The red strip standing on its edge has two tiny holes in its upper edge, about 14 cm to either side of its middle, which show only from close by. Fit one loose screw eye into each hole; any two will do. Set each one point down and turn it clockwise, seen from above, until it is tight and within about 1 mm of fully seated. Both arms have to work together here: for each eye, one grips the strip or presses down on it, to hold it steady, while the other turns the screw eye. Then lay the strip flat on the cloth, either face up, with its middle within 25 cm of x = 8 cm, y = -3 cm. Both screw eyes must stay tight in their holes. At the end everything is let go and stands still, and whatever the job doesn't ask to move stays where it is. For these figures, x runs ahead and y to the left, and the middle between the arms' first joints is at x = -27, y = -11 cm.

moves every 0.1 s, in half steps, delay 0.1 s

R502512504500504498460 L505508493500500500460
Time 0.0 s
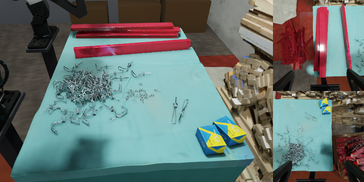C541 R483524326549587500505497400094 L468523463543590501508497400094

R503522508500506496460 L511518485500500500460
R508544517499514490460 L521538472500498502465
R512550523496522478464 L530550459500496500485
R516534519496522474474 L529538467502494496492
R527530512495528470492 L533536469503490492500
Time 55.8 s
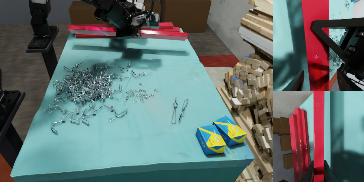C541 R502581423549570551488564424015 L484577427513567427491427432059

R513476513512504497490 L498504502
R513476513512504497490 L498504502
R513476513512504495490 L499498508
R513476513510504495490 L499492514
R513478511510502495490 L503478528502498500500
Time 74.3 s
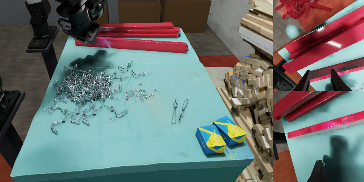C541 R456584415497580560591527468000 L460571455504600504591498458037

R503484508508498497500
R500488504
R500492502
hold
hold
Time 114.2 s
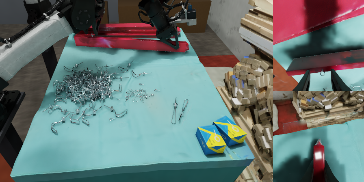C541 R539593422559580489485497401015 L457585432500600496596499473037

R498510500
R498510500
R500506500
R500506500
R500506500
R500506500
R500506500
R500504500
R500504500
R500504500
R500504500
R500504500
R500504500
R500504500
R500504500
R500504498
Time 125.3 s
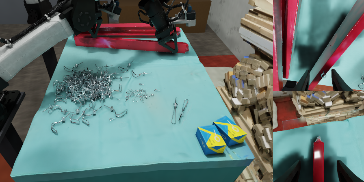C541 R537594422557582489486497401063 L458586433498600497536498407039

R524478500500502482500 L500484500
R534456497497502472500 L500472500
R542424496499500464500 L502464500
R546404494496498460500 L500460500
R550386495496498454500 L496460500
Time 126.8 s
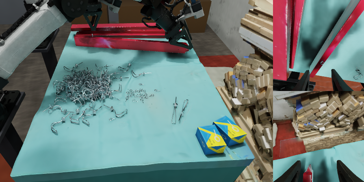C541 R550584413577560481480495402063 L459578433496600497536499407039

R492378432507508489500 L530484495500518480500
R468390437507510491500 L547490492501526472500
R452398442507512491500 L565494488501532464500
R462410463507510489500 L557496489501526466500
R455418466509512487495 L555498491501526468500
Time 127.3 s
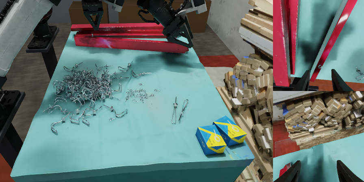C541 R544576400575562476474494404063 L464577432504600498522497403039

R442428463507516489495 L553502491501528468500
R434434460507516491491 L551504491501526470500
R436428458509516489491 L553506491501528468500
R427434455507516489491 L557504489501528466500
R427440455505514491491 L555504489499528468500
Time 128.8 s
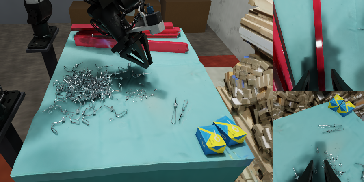C541 R508579364564566459453492412017 L481583428534594494483500401039

R467500449507506487500 L516508499495500490500
R476498462507504487500 L514506499495500492500
R485500473507502485500 L512506499495500492500
R495500484509502485500 L512506499495500492500
R497502486507500485500 L512506499495500492500
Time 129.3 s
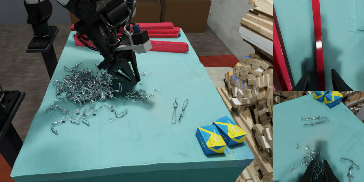C541 R501587355562566457449492414017 L481584428535593494482500402039

R501494490507500487500 L510504499495498494500
R504492496507498487500 L510500499495498494500
R506490497505498489500 L508498497
R504492500505498489500
R504494500503496492500
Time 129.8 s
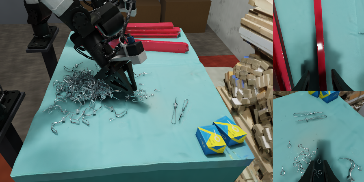C541 R499591353563564457448495415017 L483584428538592493483500401039

R502498500501496494500
R502494500502496496500
R502496500
R500502498
hold
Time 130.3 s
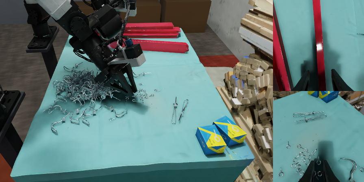C541 R499592352565563458448497415016 L483584428538592492483499402039

hold
R502494502
R502494502
R500494502
R500494502
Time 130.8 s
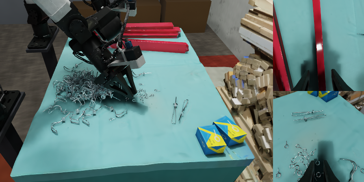C541 R499593352565563458448497414016 L483584428538592492483499402039

R500494502
R502492502
R502492502
R502492502
R502492502
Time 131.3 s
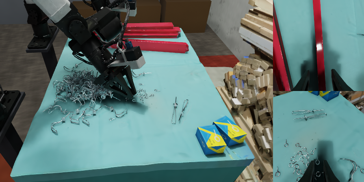C541 R499593352565564459449496414016 L483584428538592492483499401039

R502492502
R502496500
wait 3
R502508500 L498510500500498502500
R504518498 L498518498500496502500
R504518498 L498518498
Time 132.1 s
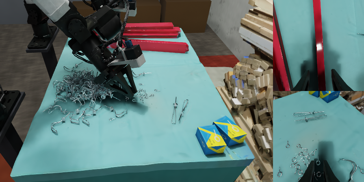C541 R500592352566563459449498414016 L482585428537592492484499401039

R500522498 L502520498
R498526498 L510516497
R496530498 L514516497499498494500
R494532499497500506500 L514510495499500494500
R494534497495500507500 L516508495501500492491
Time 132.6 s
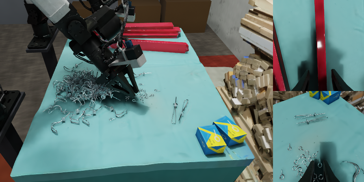C541 R501592352567562460449500414016 L481590429534594493485498401039

R494534497497500506500 L516508495501500492491
R492532497497500506500 L516508497501500492488
R490530497497500506500 L514506497499500494493
R492528497496500504500 L516500497499500494500
R492526497496500504500 L516498497499500494500
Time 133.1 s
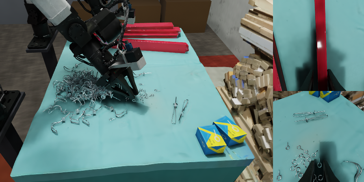C541 R500594352567562460449500414016 L481591429535593493486498401025

R492526497497500506500 L514498497501500494500
R494524499495500507500 L514498495501500494500
R494524499495500507500 L512498497
R494518499496500504500 L510498499
R489518495495500507500 L506498499
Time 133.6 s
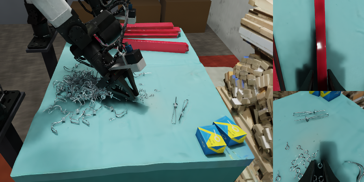C541 R501595352568562460449501414016 L482591428537593493486498401025

R487516493495500509500 L504498500
R491508495497500506500
R491504495
R494502497
R494502497
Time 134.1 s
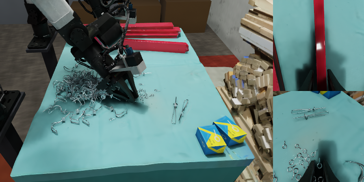C541 R500597352567562459449499414016 L483591428537593493486498401025

R496502498
R496502498
R496502498
R496500498
R496502498
R496502498
R496502498498500502495
R496500498498500502495
R496502498498500502493
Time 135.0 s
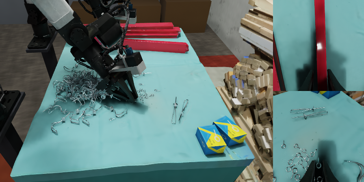C541 R500596352566562459448498414012 L483591428537593493486499401025

R498502500500500502494
R498502500500500500495
R500502502502498500495
R500502502502498500495
R500502502502498500495
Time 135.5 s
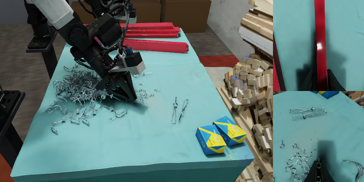C541 R500596351566562458448498414007 L483591428537593493486499401025

R498502502502498500506
hold
hold
hold
hold
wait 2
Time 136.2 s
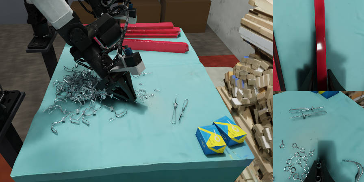C541 R500596351566562458448498414007 L483591428538592493486499401025

hold
hold
L498500500500500500491
L498500500500500500491
L498500500500500500486
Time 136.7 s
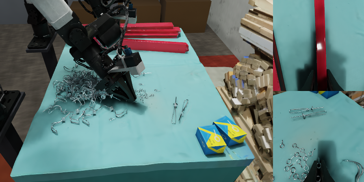C541 R500596351567562459448498414007 L483591428538592493486499401017

L498500500500500500488
L498500500500500500489
L498500502500500500494
L498500500500500500494
R500492502502500502500 L498496500500500500494
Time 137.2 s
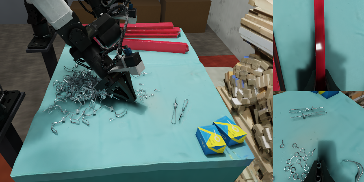C541 R500596351567562459448498414007 L483591428538592493486499401015

R500484502502502504500 L498494500
R500466504509504509500 L498486498
R503446508515508513500 L498478496
R508426519524512516500 L493468485500496500490
R517406529529518513500 L489462473500492500490
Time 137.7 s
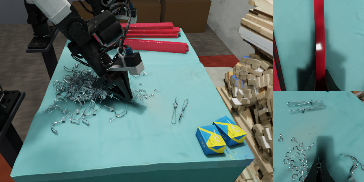C541 R496595352558572462450495414007 L483590428537593494486499401015

R520402544536524515500 L482460459500488498490
R513410551538526519500 L479458452498482496490
R505424556538528523500 L471460452497478494490
R499436558537528527500 L468462455497476492490
R498448560535528531500 L459464466499476490490
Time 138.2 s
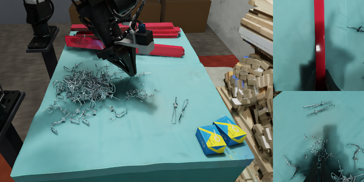C541 R499579363544586475441507420007 L475588416533594496491499400015

R496452565535528531500 L454466476499478490490
R496450565535528531500 L445472489499482490490
R496446567535526531500 L432482502499484492490
R498450568537526531500 L423492511502486496490
R496456569537526531500 L421496513504488496490
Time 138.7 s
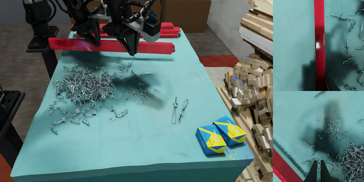C541 R499571377522597492429510430007 L463584410536593496495497400015

R496470567537526531500 L435496514504490496490
R498478566537526533500 L445498515504490496490
R502486566537526533500 L464498519504488496490
R506488568537526531500 L476498520506490495490
R508490568537528531500 L488498521505490493490
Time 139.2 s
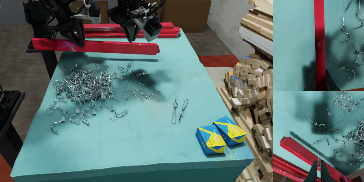C541 R497569389500599513420507441007 L453584408536593496497497400015

R509490570539526530500 L496498520505492493490
R511490571539526530500 L498498520503494494490
R513490571539526530500 L500498520503496494490
R515488571539526528500 L500498520503496494490
R516486565536524525500 L502496518503496494490
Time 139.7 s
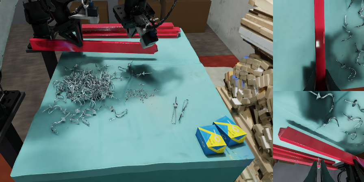C541 R496571401482592535412500453007 L452584409536593497499498400015

R519486554530522519500 L501496514504498496490
R527486550527518512500 L501498510
R532490545525516506500 L501500506
R536492543522516502500 L500502504
R536494537518514500500
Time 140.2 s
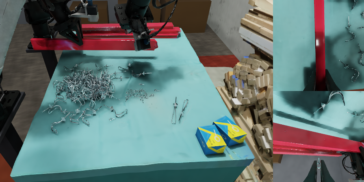C541 R494571407473583548409494460007 L452583411538592499500499400015

R533502531514512501500
R531510527512510503500
R528512521510510501500
R528510517508508499500
R527510514506508497500
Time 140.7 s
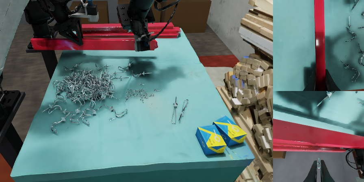C541 R495572410472580553408492462007 L452583411538592499500499400015

R527506512506506495500
R527508510504506496500
R525506510504506496500
R525506510504506496500
R525506510504506496500
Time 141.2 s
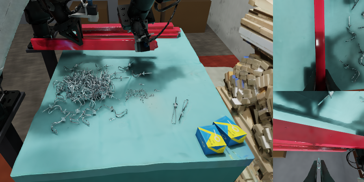C541 R495572410472579554408493463007 L452583411538592499500499400015

R525504510504506496500
R523504508504504496500
R516502504
R512496503
R508492503
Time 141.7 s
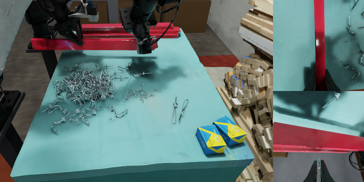C541 R498574411474579556407494465007 L452583411538592499500499400015

R504492504
R502492502
R502492502
R502494502
R502494502
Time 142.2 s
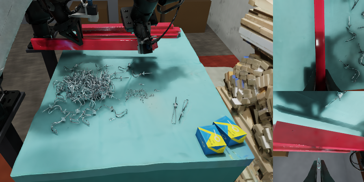C541 R498573411475579556407495465007 L452583411538592499500499400015

hold
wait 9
R494504497
R491508493
R491512493
R491516493
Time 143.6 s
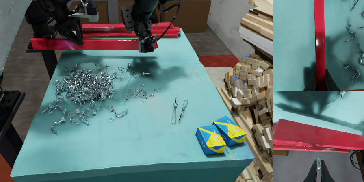C541 R498573412475579556407495465007 L452583411538592499500499400015

R493516495
R496516496
R498516498
R498516498
R500516498
